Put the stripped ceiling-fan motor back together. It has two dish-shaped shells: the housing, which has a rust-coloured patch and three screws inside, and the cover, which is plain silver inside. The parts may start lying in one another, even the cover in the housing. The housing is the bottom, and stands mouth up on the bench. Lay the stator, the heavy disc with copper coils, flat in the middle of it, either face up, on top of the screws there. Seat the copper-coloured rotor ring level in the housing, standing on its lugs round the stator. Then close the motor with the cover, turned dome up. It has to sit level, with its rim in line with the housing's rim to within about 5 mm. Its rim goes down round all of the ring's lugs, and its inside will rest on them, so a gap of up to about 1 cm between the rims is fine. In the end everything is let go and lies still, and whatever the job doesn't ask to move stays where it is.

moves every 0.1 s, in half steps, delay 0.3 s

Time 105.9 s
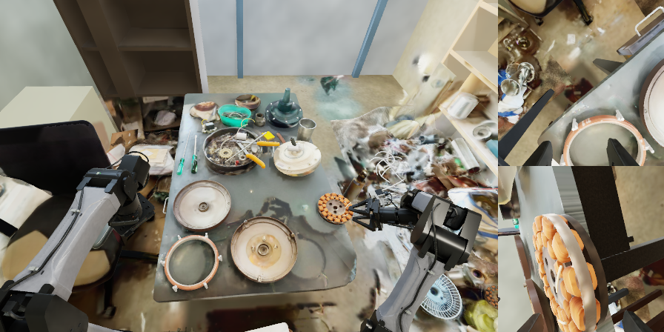C549 R598701367421550536545586478063 L422662335479597514561501579044

R477508517502506498500
R487502513504506498500
R495496512506506498500
R508482506506506498460
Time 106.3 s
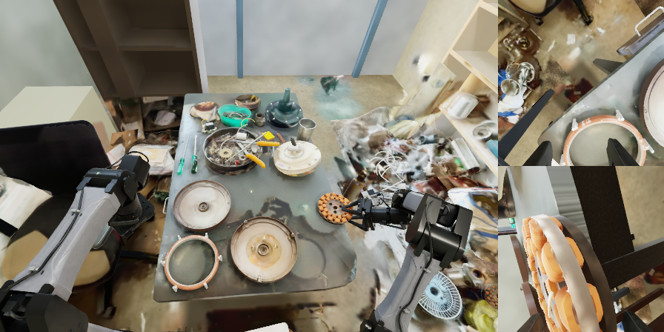C549 R593704368421551534545586476063 L422662335479597514561501579044

R512476503506504498460
R518486499502504492460
R520496497499502486460
R516482497497502482460
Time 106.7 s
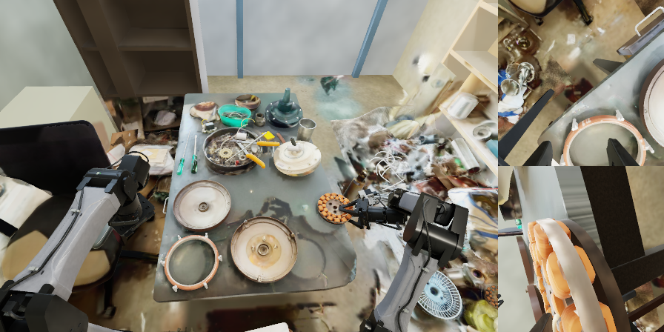C549 R590703370419546536541589478046 L422662335479597514561501579044

R514464497497502482460
R506438500493502472490
R500412506488502461490
R487396511484502453460
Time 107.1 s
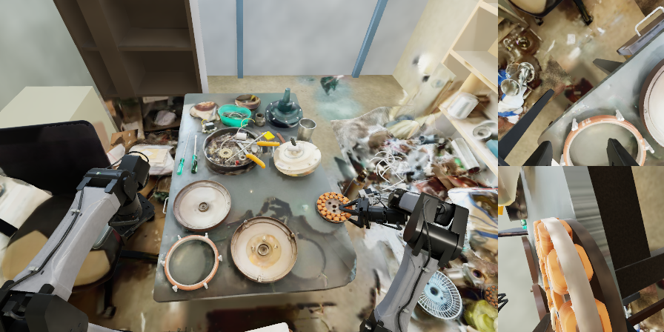C549 R590703370418545536540589478044 L422662335479597514561501579044

R479392517484502449462
R481394513484504453467
R490398508482506457471
R502412502489510473472
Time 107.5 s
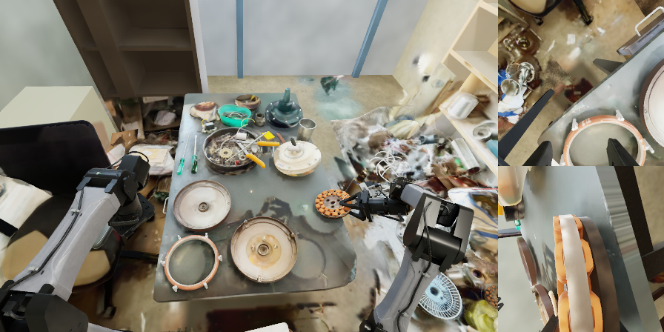C549 R587692371424556533550583475032 L422662335479597514561501579044

R508420498499510486472
R508428496506510494490
R506428496508508496490
R506430498510506496490
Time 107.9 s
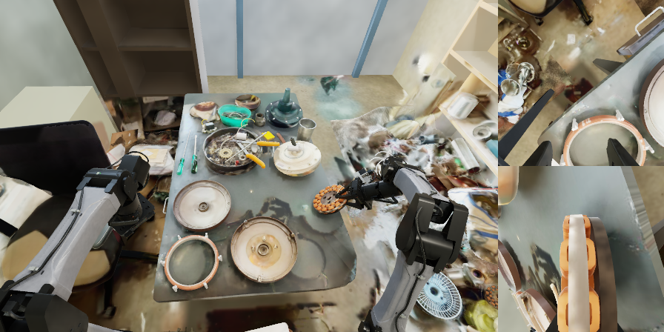C549 R584687374435572524565569468029 L422662335479597514561501579044

R508430498510506496490
R506430500512506499490
R504434506516504501490
R499438514520502503490
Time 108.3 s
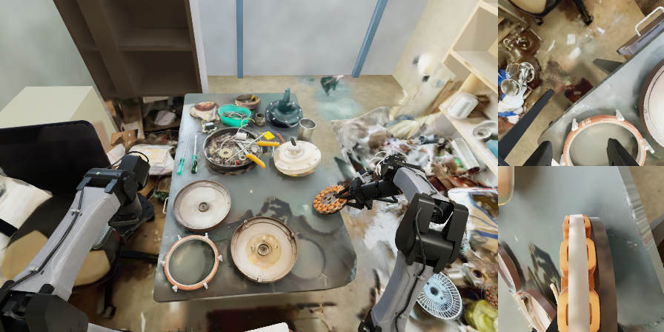C549 R584686373437574523566567465029 L422662335479597514561501579044

R495442520522502507490
R491446524521500511490
R487452523521500513490
R485462523519498513490
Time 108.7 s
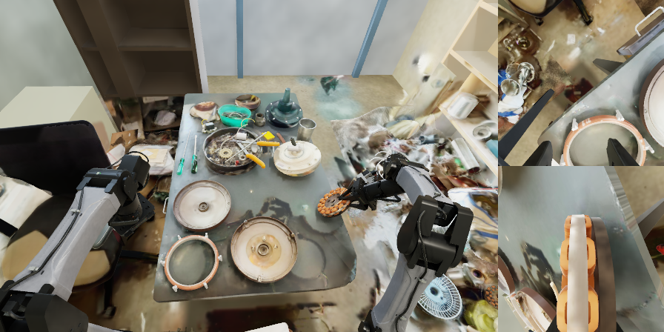C549 R586685370442579521569561462029 L422662335479597514561501579044

R483470523515498513490
R485478519513498515490
R487482517511498513490
R489488514510498510490
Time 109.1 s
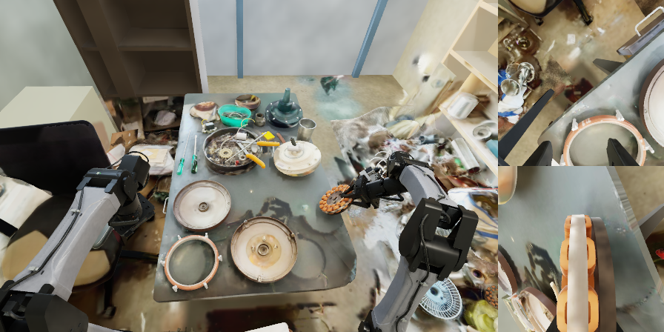C549 R586681370442578524569562463029 L422662335479597514561501579044

R491490512508498508490
R492492510506498506490
R492492508506498506490
R492494506504498508490
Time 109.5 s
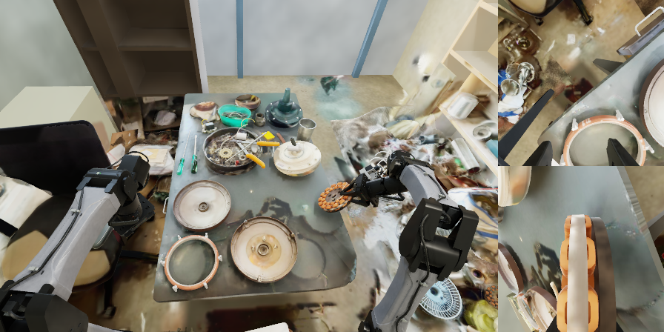C549 R586679372440576526567565465029 L422662335479597514561501579044

R490496504504498508490
R490496504504498508490
R490496504502498508490
R490496502502498508490
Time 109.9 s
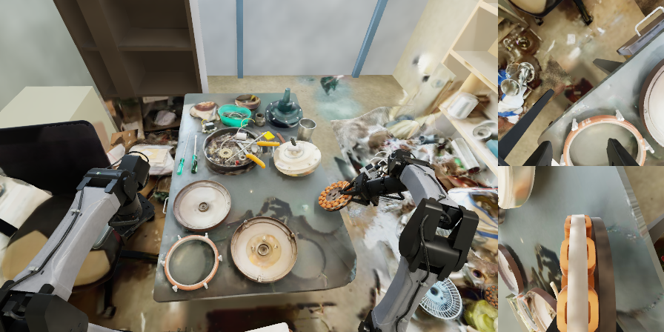C549 R586679372441576527568565466029 L422662335479597514561501579044

R490496502502498508490
R488496501502498508490
R488496501502500508490
R490496502502500508490
R490496502502500508490
R488458501502500508490
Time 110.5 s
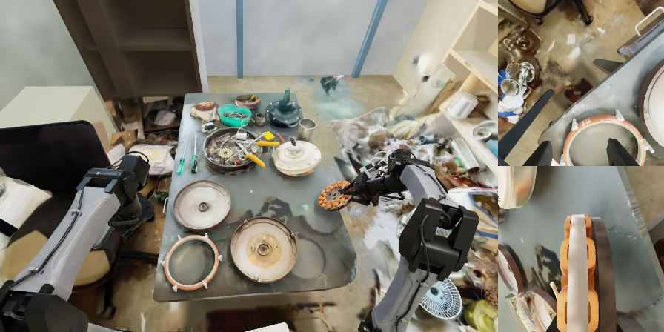C549 R586679373441576528568565467029 L422662335479597514561501579044

R488420501502500508490
R472394491502500508490
R455386480500498510490
R428420455496498510490
R405446435489498512490
R401466433489498512490
R401484435490498510490
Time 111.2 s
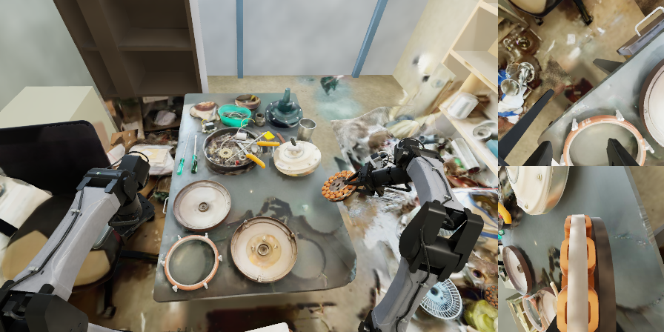C549 R586667375442575532569566470029 L422662335479597514561501579044

R410496446494502508490
R430502461498504506490
R430500467502504504490
R427498472504504502490
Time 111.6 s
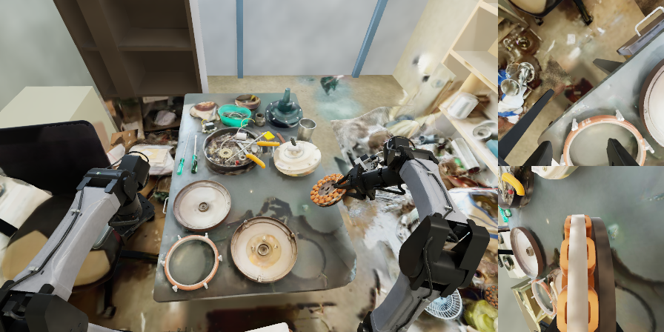C549 R572661365439575526568566469029 L422662335479597514561501579044

R435498479508506502490
R431500475506504500490
R431502475506506500490
R441504483506506498490
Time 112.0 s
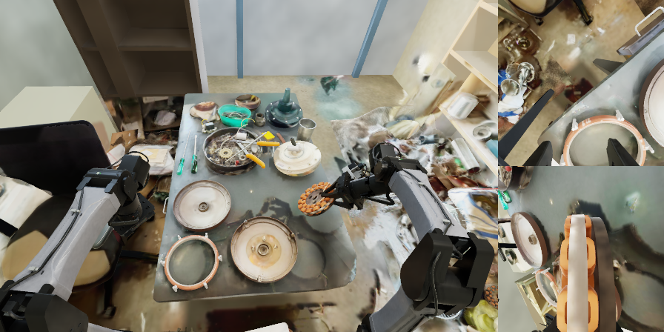C549 R560661357437574524567567468029 L422662335479597514561501579044

R437504485508506498490
R435504487510508496490
R442504495512508497490
R438502495514508497490
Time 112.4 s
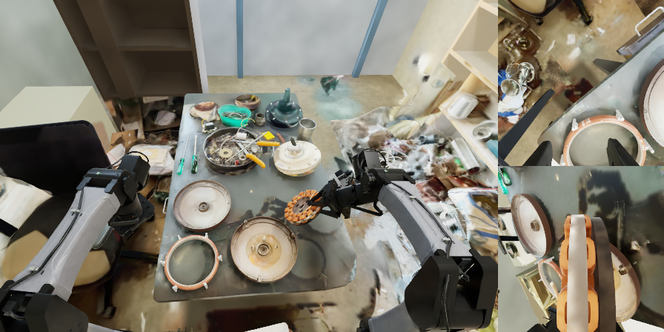C549 R549661349436574521567567468029 L422662335479597514561501579044

R434502497516510499490
R442502505518512497490
R438498505518512499490
R434496509520512499490
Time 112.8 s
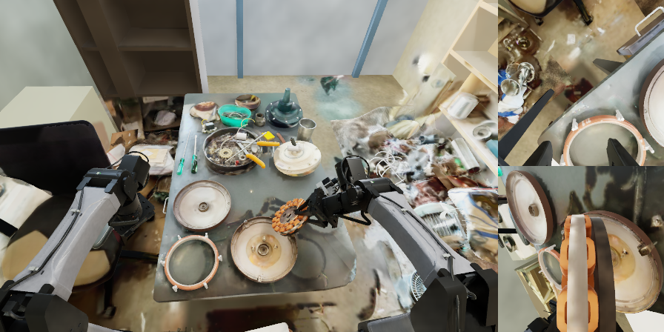C549 R538662342436575517568566467029 L422662335479597514561501579044

R439494519524514499490
R437496521526514499490
R443496527528516501490
R446496535530516501490
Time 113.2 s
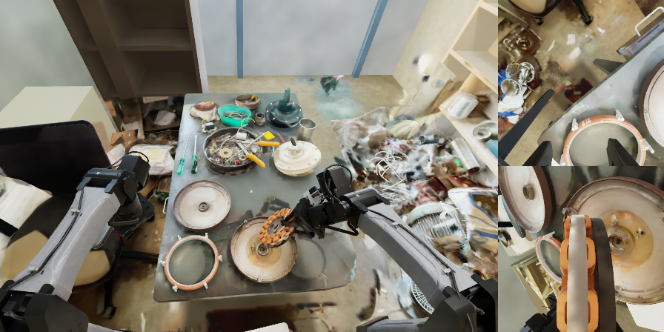C549 R529663334436576514569564466029 L422662335479597514561501579044

R456492544530518501490
R469496555532518504490
R479502565536518504490
R485506567536518504490
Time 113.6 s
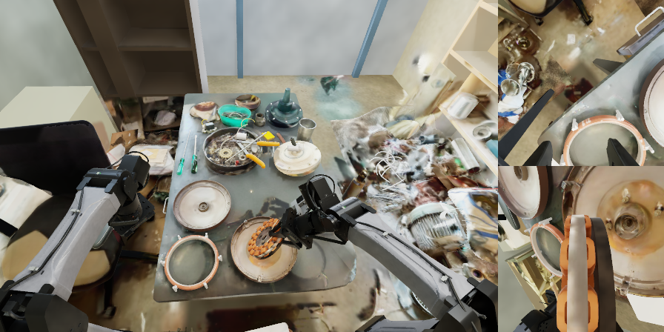C549 R519666327438577510571562466029 L422662335479597514561501579044

R487504567536516504490
R483500565536514506490
R481496565536514506490
R479496565538514506490
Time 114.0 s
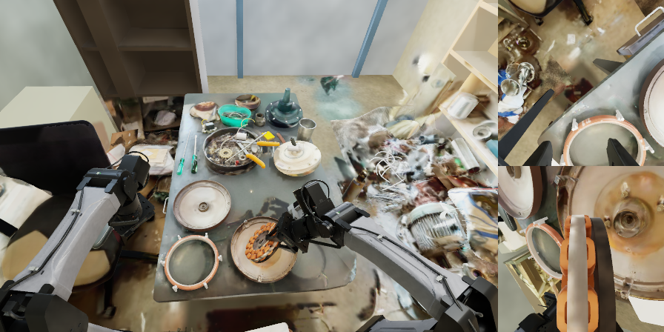C549 R518669326438578510571561465029 L422662335479597514561501579044

R479496565536512506490
R481492565536512506490
R483488565536514506490
R483486567536514506490
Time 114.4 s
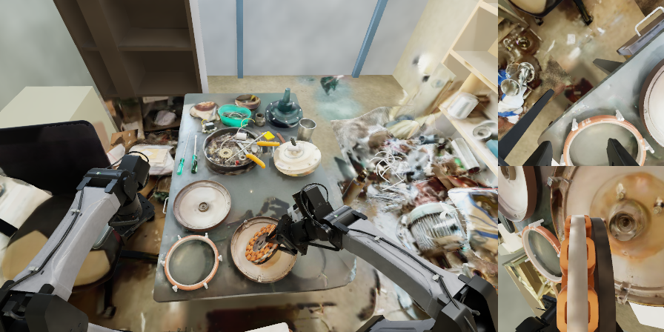C549 R518672326439578511571561464029 L422662335479597514561501579044

R483484565536514506490
R485482565534512506490
R485484565534512504490
R485482563534512506490
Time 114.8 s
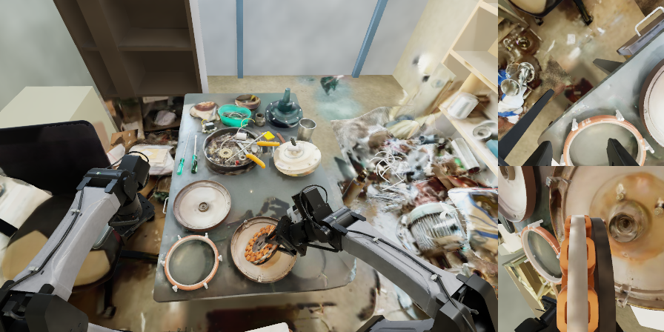C549 R517673326438578511571561464029 L422662335479597514561501579044

R485480561534510506490
R485476557530508507490
R483472553528506507490
R482470547526504509490
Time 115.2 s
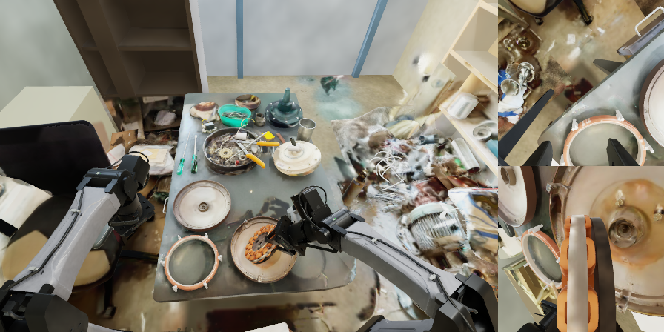C549 R517674327440578514571561465029 L422662335479597514561501579044

R482472539522502509490
R484474531518502509490
R487478525514500509490
R489482519512500507490
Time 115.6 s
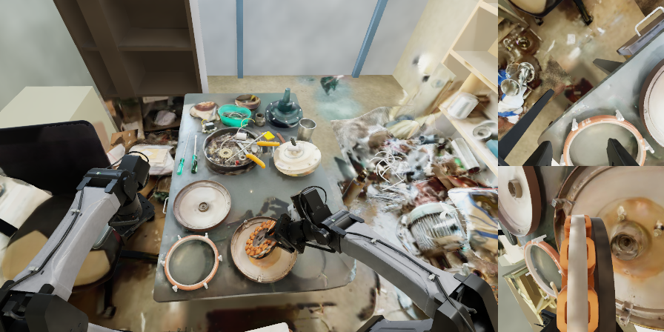C549 R517674330441578520570562466029 L422662335479597514561501579044

R491486516508500504490
R493488512508500504490
R493488512506500504490
R494488510506500504490
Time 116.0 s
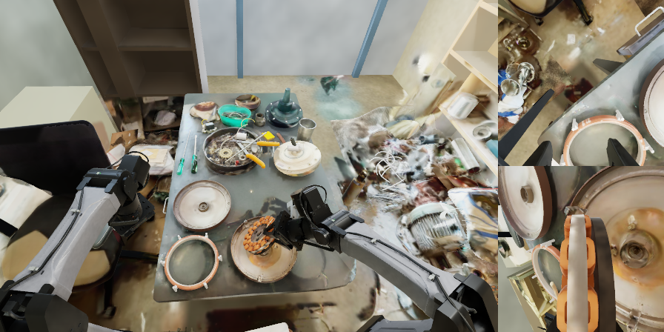C549 R516672332439576524569565468029 L422662335479597514561501579044

R494488510506500504490
R493488512506500504490
R494488510506500504490
R494488510506500504490
R493488512506500504490
R494488510506500504490
R494488510506500504490
R494490510506500504490
R494502508508500508490
R492516506510500510490
R494530502511500515490
R496542496509500516490
R500544490507500518490
R500534490509498522490
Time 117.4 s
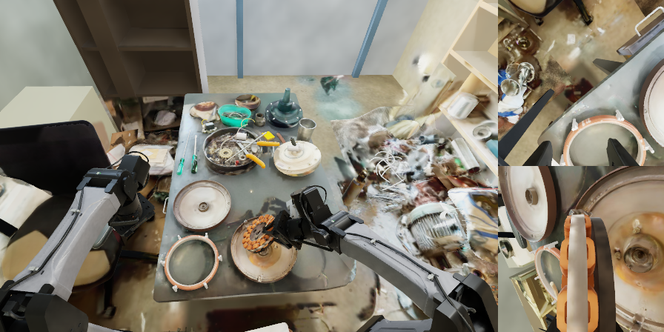C549 R516673333438574526568567470029 L422662335479597514561501579044

R498522498513498529490
R500512506518498533490
R504508508519498527514
R510514500513498521500
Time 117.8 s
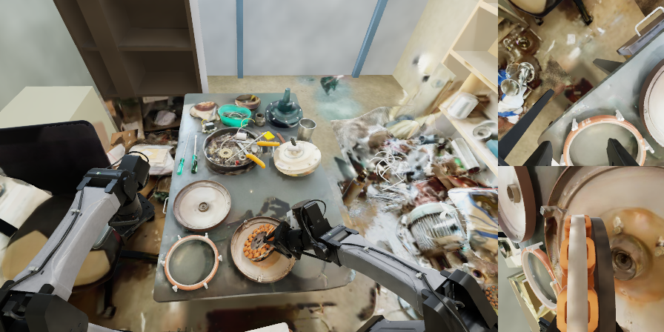C549 R517684330436573525566569469029 L422662335479597514561501579044

R514524495509498512511
R527562479498498498500
R540604464483500483504
R546628452469504474505
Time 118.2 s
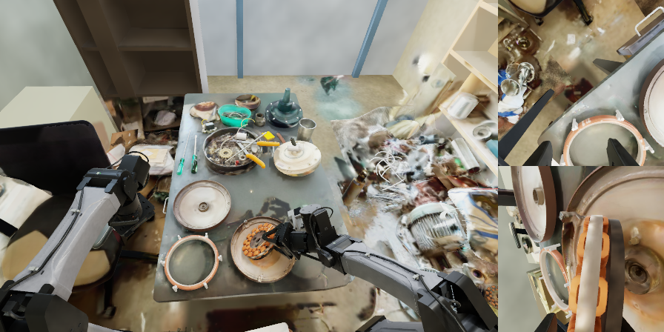C549 R516681333425558533554581479042 L422662335479597514561501579044

R551640448461506468500
R553646448460508466500
R553646448458508466500
R553646448458508466500
